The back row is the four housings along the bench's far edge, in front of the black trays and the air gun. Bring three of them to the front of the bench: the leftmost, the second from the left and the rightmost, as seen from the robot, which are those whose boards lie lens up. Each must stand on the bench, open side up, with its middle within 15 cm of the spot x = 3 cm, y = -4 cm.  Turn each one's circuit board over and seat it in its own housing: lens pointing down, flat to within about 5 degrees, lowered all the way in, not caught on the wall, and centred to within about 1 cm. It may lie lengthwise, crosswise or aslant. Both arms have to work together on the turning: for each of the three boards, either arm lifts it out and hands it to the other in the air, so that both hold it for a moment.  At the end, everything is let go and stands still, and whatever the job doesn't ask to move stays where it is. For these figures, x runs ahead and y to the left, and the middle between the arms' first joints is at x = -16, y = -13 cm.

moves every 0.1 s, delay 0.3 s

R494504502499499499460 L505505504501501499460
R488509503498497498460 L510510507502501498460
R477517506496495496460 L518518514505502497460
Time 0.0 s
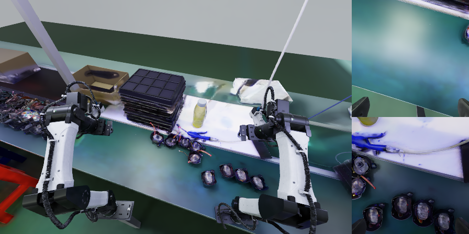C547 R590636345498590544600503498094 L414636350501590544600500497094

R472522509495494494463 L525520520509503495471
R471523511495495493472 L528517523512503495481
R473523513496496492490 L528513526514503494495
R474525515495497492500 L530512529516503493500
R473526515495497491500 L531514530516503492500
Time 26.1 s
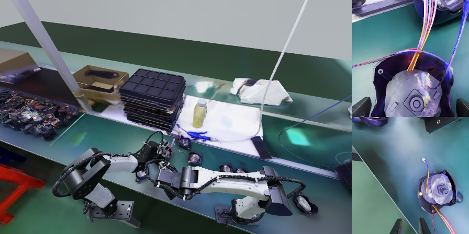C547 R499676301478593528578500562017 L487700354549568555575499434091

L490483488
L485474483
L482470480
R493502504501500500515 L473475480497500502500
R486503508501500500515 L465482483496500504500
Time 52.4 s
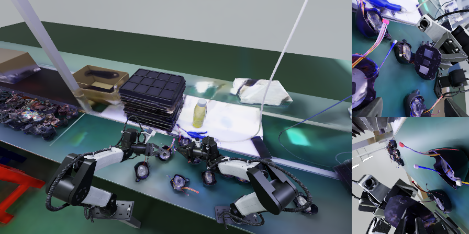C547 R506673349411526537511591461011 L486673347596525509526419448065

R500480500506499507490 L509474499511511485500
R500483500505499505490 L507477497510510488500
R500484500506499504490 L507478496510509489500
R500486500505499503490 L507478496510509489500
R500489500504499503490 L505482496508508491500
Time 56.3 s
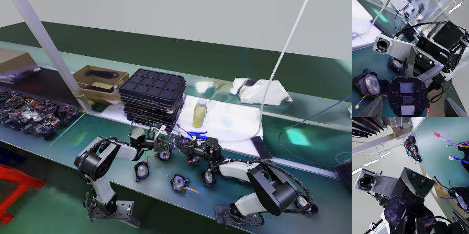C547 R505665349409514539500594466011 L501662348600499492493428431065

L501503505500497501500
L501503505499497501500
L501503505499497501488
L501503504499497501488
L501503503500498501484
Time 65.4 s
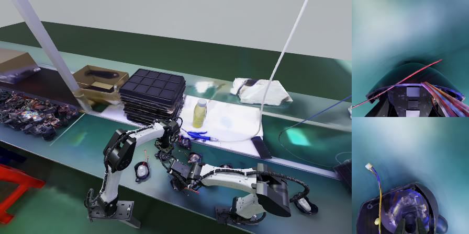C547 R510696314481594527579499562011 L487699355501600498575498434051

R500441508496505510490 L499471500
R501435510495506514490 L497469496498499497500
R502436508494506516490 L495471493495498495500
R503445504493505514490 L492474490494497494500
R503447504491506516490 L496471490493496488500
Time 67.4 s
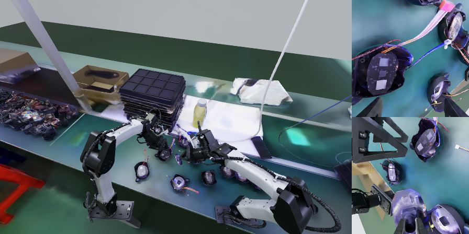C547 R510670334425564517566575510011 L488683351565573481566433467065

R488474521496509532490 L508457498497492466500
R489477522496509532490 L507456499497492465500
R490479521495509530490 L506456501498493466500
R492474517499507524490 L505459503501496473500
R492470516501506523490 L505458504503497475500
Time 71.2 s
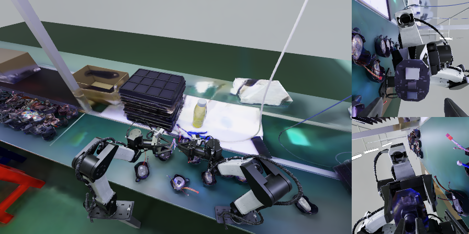C547 R506665349407507535501598481011 L498663347600499493499400495065

L511504509499497501500
L509505509499497501500
L508505509499497501500
L507503509
L507502509
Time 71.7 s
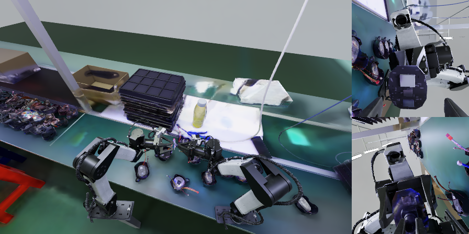C547 R506665349407507535501598481011 L500663347600499493499400494065

L507502509
L507502509500498501488
L505502507499498501488
L503503504499498501484
L502504502499499501490
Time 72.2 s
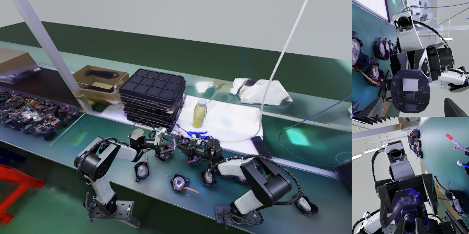C547 R506665349407507535501598481011 L502663348600499494499400494060

L501503501499500501483
L501501500500500500487
L500500500500500500492
L500500499500500500492
L500500499500500500492
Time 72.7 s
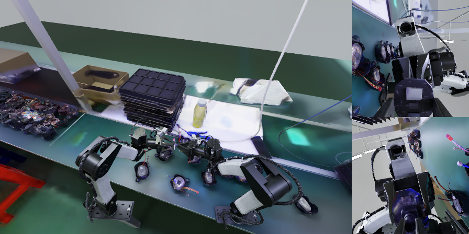C547 R506665349407508535501598481011 L502664349600500496500400495040

hold
R500500499500500500514
R500500499500500500510
R500500499500500500520
R500500499500500500511
R504500499500500500506 L500501497501501502490
R508500499 L500502495502502505490
R518500500 L502504489504503512490
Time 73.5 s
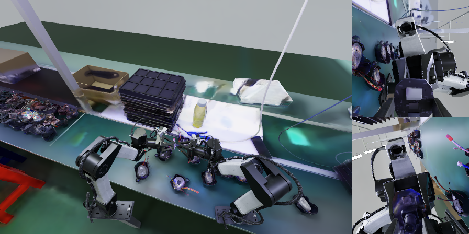C547 R506665349407508535501598481032 L503664349600500496500400495040

R525501499 L502501483506505517490
R525497508 L501503477507507522490
R519498514501497500500 L500512473505507525490
R508502518500494499500 L498518472505507528490
R501501524500494499500 L496520470504507529490
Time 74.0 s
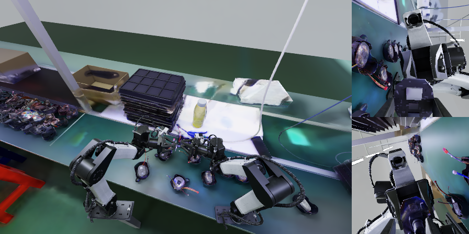C547 R513664354409507541499598481032 L505664347599513494512401488040

R497507516498494498500 L495516470506507529490
R496512506497494498500 L494512470507507528490
R497514498497494498500 L493509471507507527490
R497514497498495498500 L492507473507506526490
R498513497498496498500 L492506475508506526490
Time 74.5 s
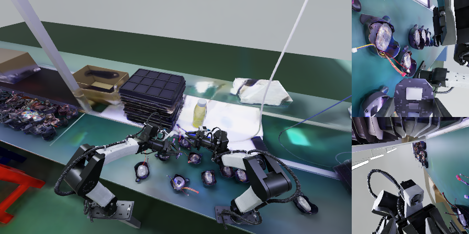C547 R516660363409505540498599483032 L507671338587547488544413479040

R498512497498496498500 L492505476508505526490
R498512497498496498500 L492504477508505526490
R498510498499497498500 L492506479507504527490
R499506499 L491510480506504528490
R499502499 L491514480506504529490
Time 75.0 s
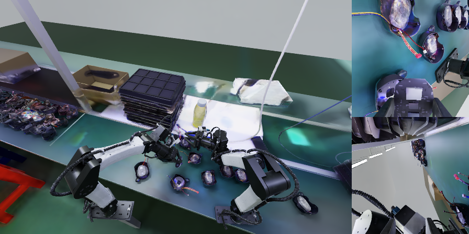C547 R515662362408506538499598482032 L509674328566574487566434464040

L489517480505503530490
L488515480506503530490
L488512482505501528490
L487510485505500526490
L486509489504498523490
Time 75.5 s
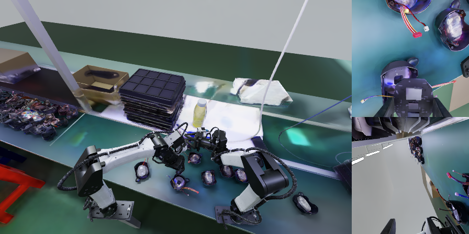C547 R515663362407507536501598482032 L511677319539592490578462450040

L484506494502497517490
L485505495501496515490
L487504494501496514490
L490504492502497514490
L491505490502498514490
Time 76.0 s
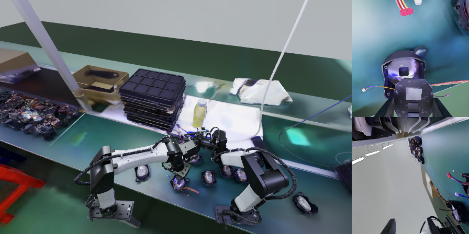C547 R515663362407507536501598482032 L510680315518598496581483444040

L489503493501497512490
L488502495500496511490
L488501496500496510490
L489501497500496508490
L489501497499496507490
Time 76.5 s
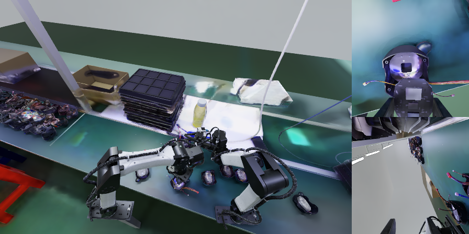C547 R515663362407507536501598482032 L511681312508600499581493442040

L489501498499496506490
L490501498499496506490
L491501498499496505490
L492501498499497504490
L494500498499498503490
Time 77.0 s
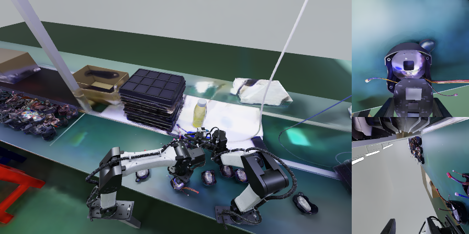C547 R515663362407507536501598482032 L510682312504600500582496442040

L496500499
hold
hold
hold
hold
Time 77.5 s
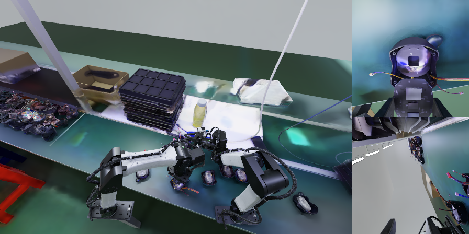C547 R515663362407507536501598482032 L508682311500600499583499445040

L501503501
L502506501
L502515502
L502522503
L502530503
L504533504
L506532505501500497490
L507529505501500496490
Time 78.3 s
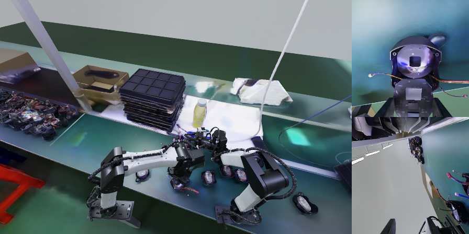C547 R515663362407507536501598482032 L507686311498600498583501445040

L507525505501500496490
L507522504501501496490
L507517504501501496490
L505514503501501496490
L504510503501500497490
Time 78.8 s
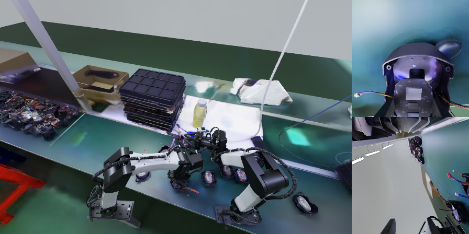C547 R515663362407507536501598482032 L507695311497600498583501445040

L503508502
L503507503
L502507503
L502507503
L502506502
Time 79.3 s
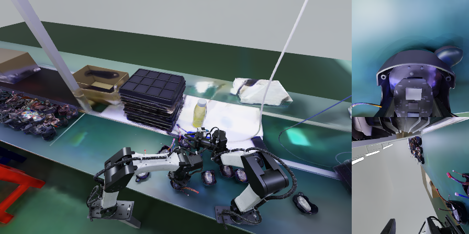C547 R515663362407507536501598482032 L508697311499600498583500445040

L501506502501501498514
L501504501
L501502501
L502500501500501499495
L501495501500500499495
L500491500
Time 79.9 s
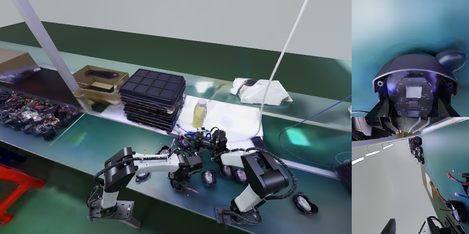C547 R515663362407507536501598482032 L508699311500600499583499445053

L500480500
L500469500
L499455500
L496447499
L492444497
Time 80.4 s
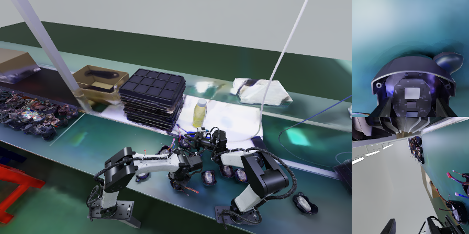C547 R515663362407507536501598482032 L509697311501600499583499445048

L489444496
L487454495
L486464495
L485474495499501503500
L487478496
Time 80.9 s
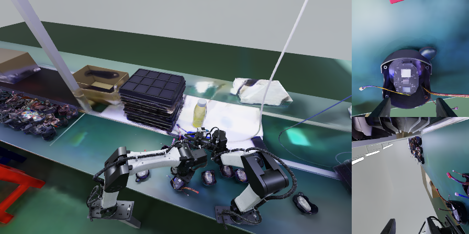C547 R515663362407507536501598482032 L512683313503600500583497445048

L490480496
L492481497
L493481498
L493481498
L494483498
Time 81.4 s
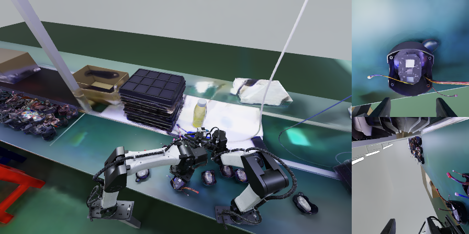C547 R515663362407507536501598482032 L510681312499600498583500445048

L495487498
L497494499
hold
L500502500
L501502500
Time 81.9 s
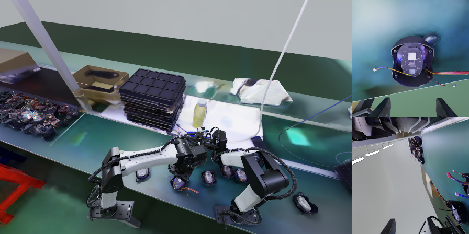C547 R515663362407507536501598482032 L509676311501600499583499444048

L501502500
L501502500
L501502500
L501502500
L501502500
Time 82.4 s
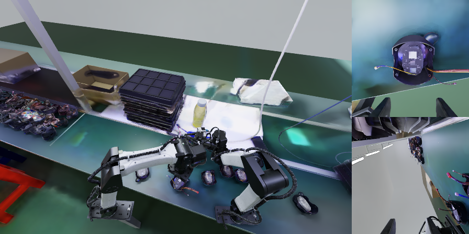C547 R515663362407507536501598482032 L508676311500600499583499444048

L501502501
L501502501
L501502500
L501502500
L501502500
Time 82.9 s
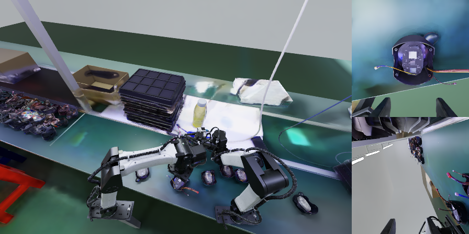C547 R515663362407507536501598482032 L508676311500600499583499444048

L501502501
L501502501
L501502500
L501502500
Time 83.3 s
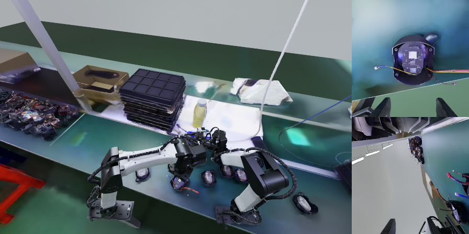C547 R515663362407507536501598482032 L508676311500600499583499444048

L501502500
done
